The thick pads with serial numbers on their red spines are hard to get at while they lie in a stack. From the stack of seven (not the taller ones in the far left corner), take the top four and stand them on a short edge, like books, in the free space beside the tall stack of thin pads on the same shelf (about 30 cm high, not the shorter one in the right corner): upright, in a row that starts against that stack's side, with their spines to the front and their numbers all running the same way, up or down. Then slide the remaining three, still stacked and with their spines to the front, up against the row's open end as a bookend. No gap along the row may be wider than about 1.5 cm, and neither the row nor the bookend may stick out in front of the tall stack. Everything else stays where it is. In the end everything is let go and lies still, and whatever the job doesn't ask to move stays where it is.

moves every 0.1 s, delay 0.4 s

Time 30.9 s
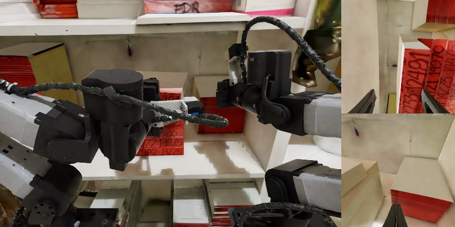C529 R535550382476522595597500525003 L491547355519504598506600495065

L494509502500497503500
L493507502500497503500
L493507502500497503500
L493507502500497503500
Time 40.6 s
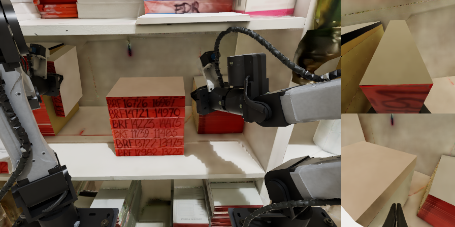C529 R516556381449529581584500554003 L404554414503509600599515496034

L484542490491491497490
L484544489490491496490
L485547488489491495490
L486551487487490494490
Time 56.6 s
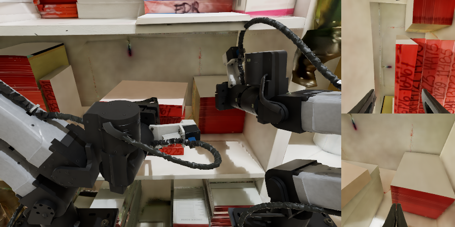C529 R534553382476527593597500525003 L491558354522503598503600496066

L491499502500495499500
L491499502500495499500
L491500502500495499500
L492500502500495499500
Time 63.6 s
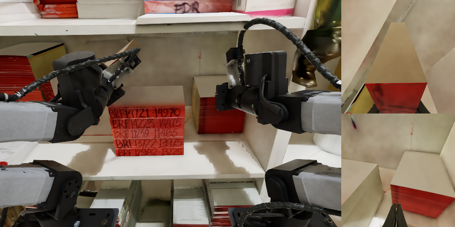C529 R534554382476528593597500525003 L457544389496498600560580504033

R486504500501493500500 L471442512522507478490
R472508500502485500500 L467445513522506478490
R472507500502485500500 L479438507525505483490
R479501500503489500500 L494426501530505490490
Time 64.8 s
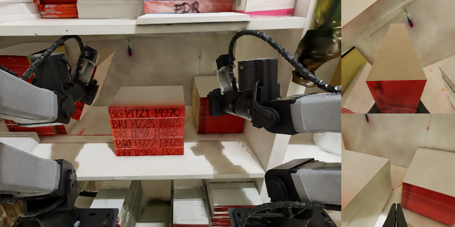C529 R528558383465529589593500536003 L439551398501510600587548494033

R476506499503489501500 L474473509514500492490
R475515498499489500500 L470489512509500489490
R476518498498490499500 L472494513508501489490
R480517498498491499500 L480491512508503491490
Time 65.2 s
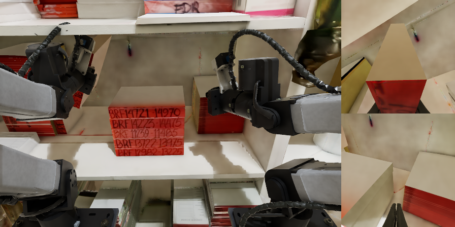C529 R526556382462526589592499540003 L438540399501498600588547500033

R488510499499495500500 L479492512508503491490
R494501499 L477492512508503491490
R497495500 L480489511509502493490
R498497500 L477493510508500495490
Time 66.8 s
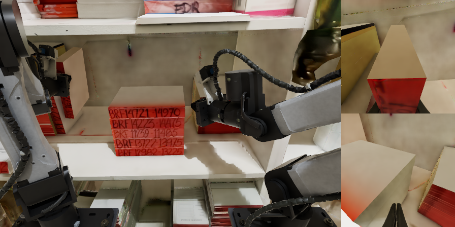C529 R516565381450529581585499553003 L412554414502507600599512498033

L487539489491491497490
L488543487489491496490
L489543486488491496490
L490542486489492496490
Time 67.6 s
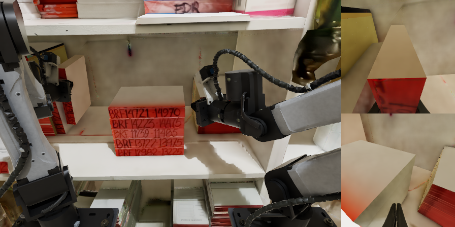C529 R516565381450529581585499553003 L412560414501513599600509498033

L497530487493496498490
L498529487493496498490
L498528487494497498490
L498528487494497498490
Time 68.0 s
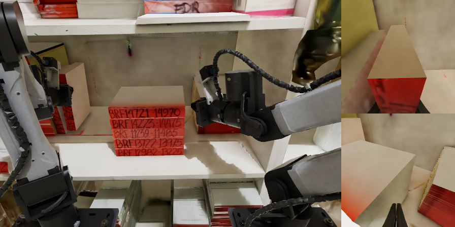C529 R516565381450529581585499553003 L411565413499519598600506500033

L498528487494497498490
L498528487494497498490
L498528487494497498490
L498527489493497498490
L498526491493497498490
L498525492492497497490
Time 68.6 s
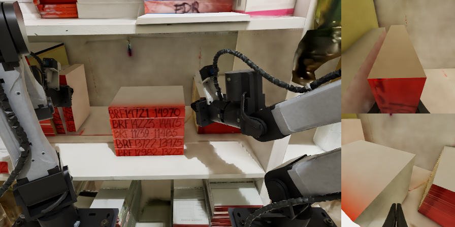C529 R516565381450529581585500553003 L411566413499519598600506500033

L497524493492497497490
L497523494491497497490
L497522494491497497490
L497522495491497497490
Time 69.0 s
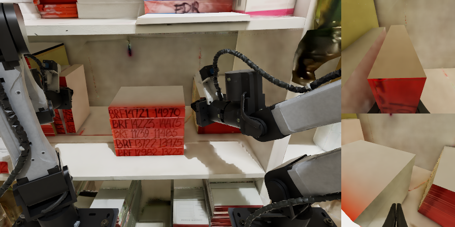C529 R516565381450530581585500553003 L411566412498517599600507501033

L497522495491497497490
L497521495492498497490
L509510498496504495490
L522499501500510494490
L524496502501511494514
L526494502502512493508
L526494496502512493511
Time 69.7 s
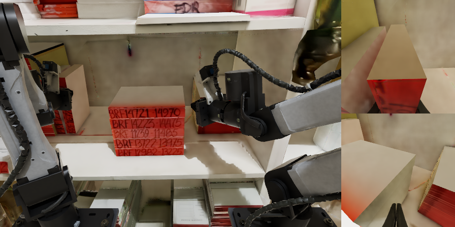C529 R516565381450530581585500553003 L411567411498517599600507501033

L525494490502511492500
L525493478502511492500
L527491470502512491500
L534492466501516491500
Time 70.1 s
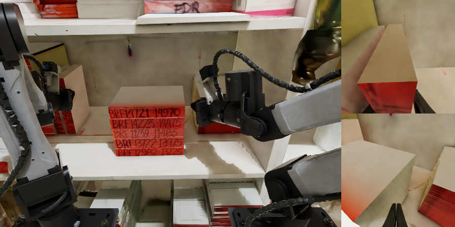C529 R516565381450530581585500553003 L411567411499517599600507500042

L540496467499520490500
L548502473496526490489
L553508478493530490489
L558510482492533491485
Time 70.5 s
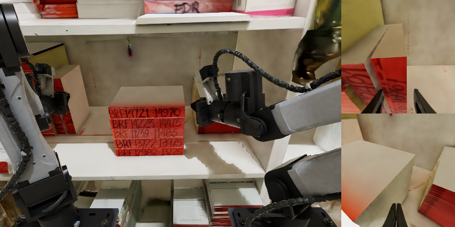C529 R516565381450530581585500553003 L410566403495516599600507504043

L561511483492534491491
L562509483492533491487
L562506484493533492491
L561502485495532492488
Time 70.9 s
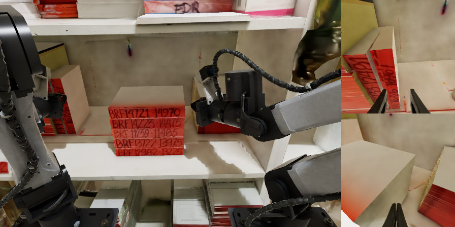C529 R516565381450530581585500553003 L416564393508518598599506491029

L561498486496532492492
L561495487497532492493
L559492487498531493500
L550491489498526492500
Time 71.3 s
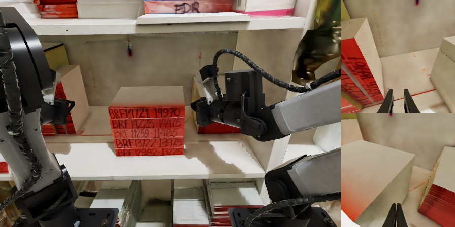C529 R516565381450530581585500553003 L425568389524524594597505474015

L546490488498524491500
L543489488499522491500
L542487489500521491500
L539486490500519491500
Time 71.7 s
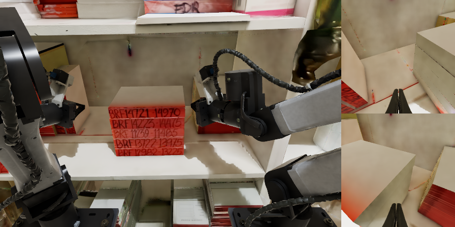C529 R516565381450530581585500553003 L436569386540529587590506457003

L535485490500518491500
L533483490501516491500
L533483490501516491500
L534483489501516491500
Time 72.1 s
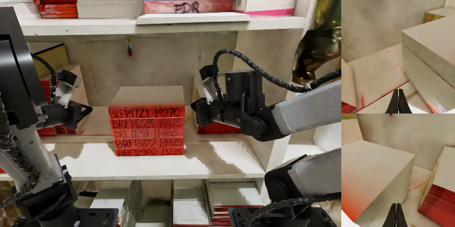C529 R516565381450530581585500553003 L441570384548531582585505448003

L533484489500516490500
L530484490500515490500
L527484492500514490500
L526484493501513490500
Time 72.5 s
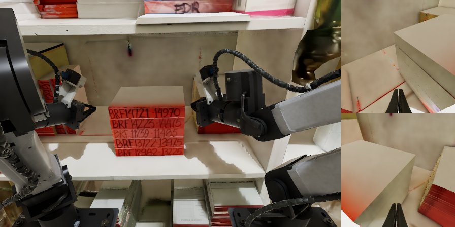C529 R516565381450530581585500553003 L444570383551532580583507444003

L525484493501513489500
L525484493501512489500
L524484493501512489500
L521485493501511490500
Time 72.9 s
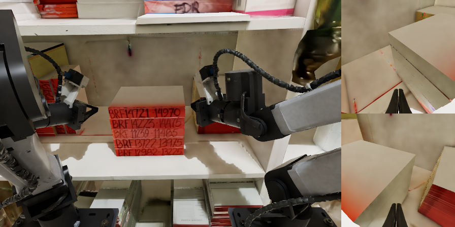C529 R516565381450530581585500553003 L446570382553533578581507442003

L516488494500509492500
L512492495500507493500
L509495496500505495500
L505498497500503497500
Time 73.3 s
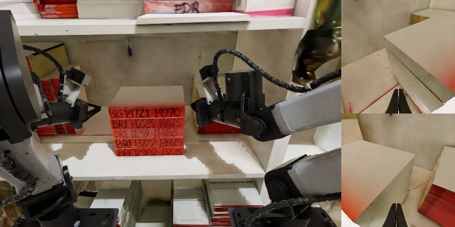C529 R516565381450530581585500553003 L449568382557531576579506439003

L502499498
hold
hold
hold
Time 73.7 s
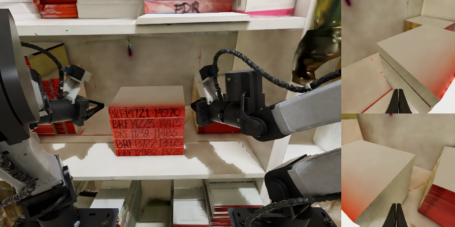C529 R516565381450530581585500553003 L452565381563527572575500434003

hold
hold
hold
hold
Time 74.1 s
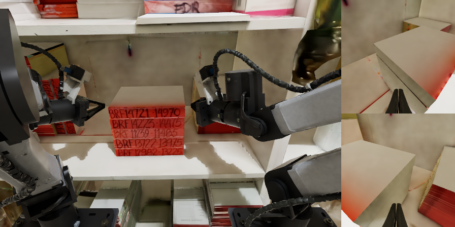C529 R516565381450530581585500553003 L453565380564527572575499433003

R488501499500499500500 L510501500500500500500
R476501498500498500500 L522502499500501499500
R468495494501493503500 L530502495499505496500
R470485493503491506500 L528504491497507494500
R465482482503483508500 L529504484495512490500
R456478473503476510500 L536503476495518487500
R455478458503476510500 L535503466495519486500
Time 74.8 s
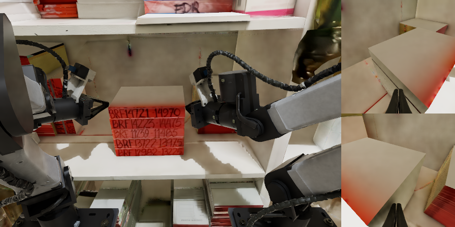C529 R512566381448532579583499555003 L456564380566526571573502432003

R454479444502476510500 L534503458495520485505
R455479446502475510500 L534504459494521485505
R458479457503475511500 L536504463495523485505
R461478459502479512500 L538503460495524483505
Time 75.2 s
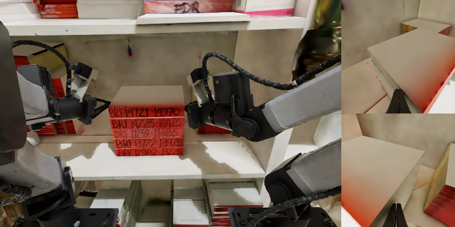C529 R511567381452532581586499551003 L457564381564526573575501434002

R461477449502481513500 L537500455495524482505
R463477448502481513500 L537501454494523481505
R467477457502483513500 L539500456494524480505
R482482480502492510500 L535502466495521483505
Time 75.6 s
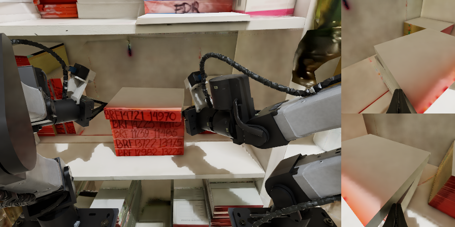C529 R509567373452534581586499551003 L455564378561527575577503436002

R494486495503500508500 L528503475496517487505
R508489499503502506500 L515503482498513489505
R522491501503504504500 L501503487498510491505
R534495503503506502500 L488504493498507493500
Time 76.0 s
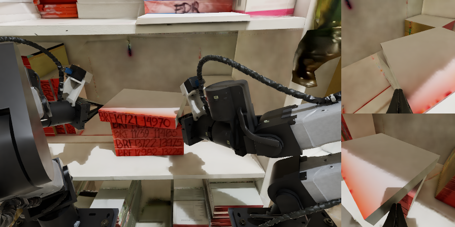C529 R506567364450533580584498554003 L453564375559529576578506437002

R540506515500510498500 L498504488499503500500
R538517524497510493500 L511502481503501507500
R529521526496508492500 L523501476504500511500
R526513525497506494500 L522503481502497512500
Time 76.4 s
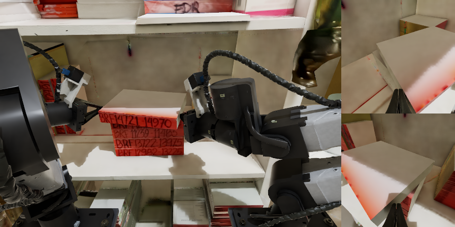C529 R509561363449526582585502552003 L453565373564528572574503433003

R524505524499505497500 L517505488499494511500
R520497522502505499500 L515506491496494507500
R522493522503506500500 L515503493498493508506
R523491523503507500500 L511500497501491511506
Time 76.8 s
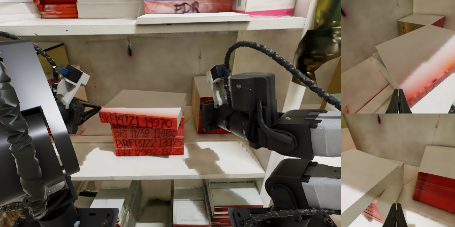C529 R522561372464527589593502537003 L454562369561529574573517433003

R517489517503505500500 L512495498506491513509
R508489510504502500500 L509492501509490514507
R498490503505498501500 L505489505513488514511
R498491502504498501500 L502486508516487515508
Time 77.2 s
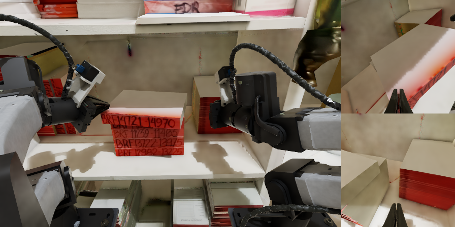C529 R531564379474532591596500528003 L462558366557531576568533435006

R499493501504499500500 L499482511519486514512
R499494501503499500500 L498480514521485514508
R500495501 L498479515523484514512
R501497501 L500478514524484515508
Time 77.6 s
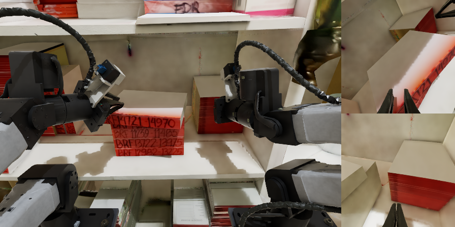C529 R535563382478531592597500523003 L471555362556530577559551438018

L501480513524482514512
L502482512523481514508
L503486509522479513513
R501502500 L503487505521478512509
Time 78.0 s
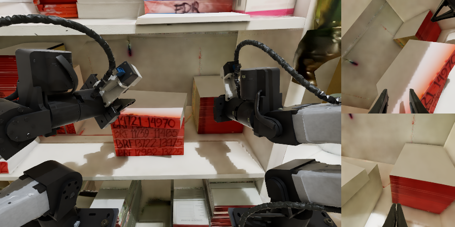C529 R534562382476529593597499525003 L477550361554522581549570449033

R501502499 L503492498519478511512
R500502499 L502496493517477510508
R500502499 L500507489514477509512
R500503500 L497515488511478509508
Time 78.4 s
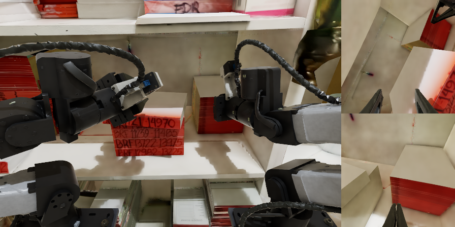C529 R534561382476528593597499525003 L485547360549512586537587467048

R500503499 L489509494507480503505
R500502499 L486511498505482501500
L486514500503484499500
R501503500 L489521499502486502500
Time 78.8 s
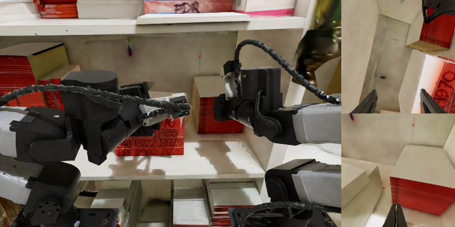C529 R534561382476528593597499525003 L493550356540506592521597485063

R500503500 L491523500502489504500
R500503499 L489516502501491501500
L488512503501492499500
R500502499 L488509503501493498500
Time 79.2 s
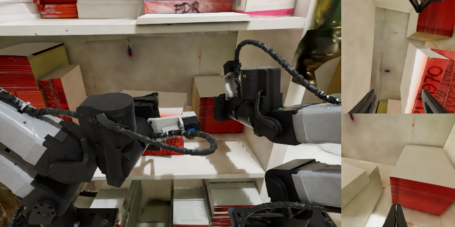C529 R534561382476528593597499525003 L493556354528503596511599493066

R500503500 L489511502501494500500
R500503500 L489511502500494501500
L489508502500495500500
L489509503500495500500
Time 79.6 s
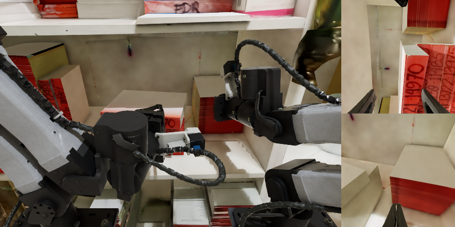C529 R534562382476528593597499525003 L493562354523503597503600496066

L490510502500495501500
L490508502500495500500
L489505502500495498500
L489503502500496497500
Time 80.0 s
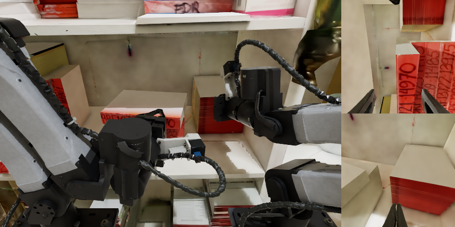C529 R534562382476528593597499525003 L493566354521504598498600496066

L490503502500496497500
L489503502500496497500
L489504502500496498500
L491503501500496498500
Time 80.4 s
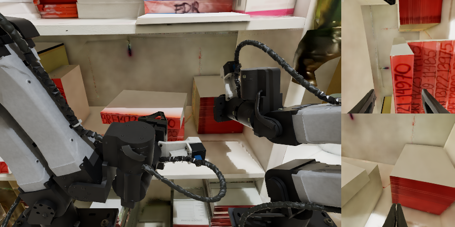C529 R534562382476529593597499525003 L493567354521504598496600497066

L494501501500497498500
L497500501
hold
hold
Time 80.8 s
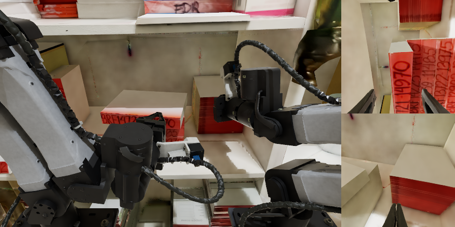C529 R534562382476529593597499525003 L492568354519504598497600497066

hold
hold
L502502514501495501496
L503502527501490501500
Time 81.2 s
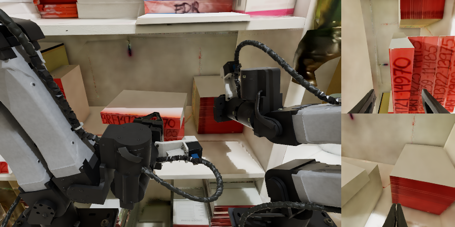C529 R534562382476529593597499525003 L491568354517504598499600497066

L506500533502489500500
L513493530502492497500
L515488522502496493500
L513489516502498495500
L511493509502501498460
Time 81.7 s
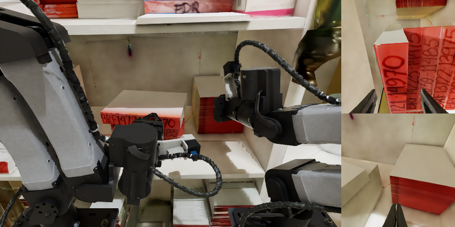C529 R534562382476529593597499525003 L488571360506504600494600497063

L509496504501502500460
L509496501501503500460
L508497501500503501467
L508497501500503501467
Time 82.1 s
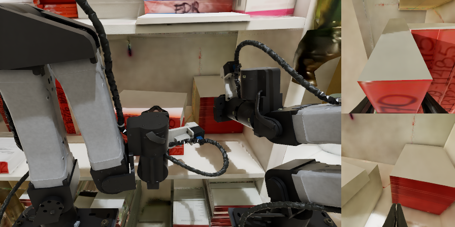C529 R534562382476529593597499525003 L490569368497502600499600498053

L508497501500503501467
L506487500501503501490
L504477499503503501490
L503472498503503500490
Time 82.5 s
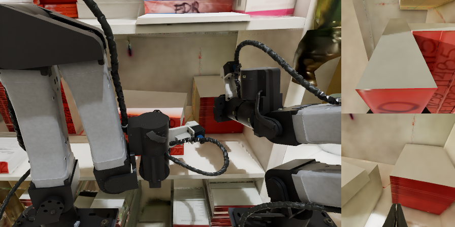C529 R534562382476529593597499525003 L490569368496502600500600498034

L501469498504502498490
L500473498503501495490
L500480498503500494490
L501484499502500494490
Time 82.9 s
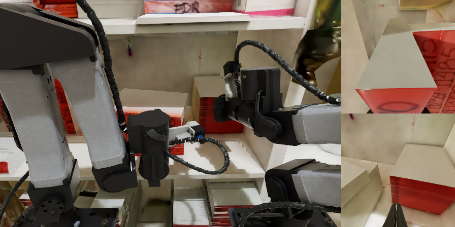C529 R534562382476529593597499525003 L490568368498502600496600498034

L501485499502500493490
L501485499503500493490
L501484499503500491490
L501484499503500490490
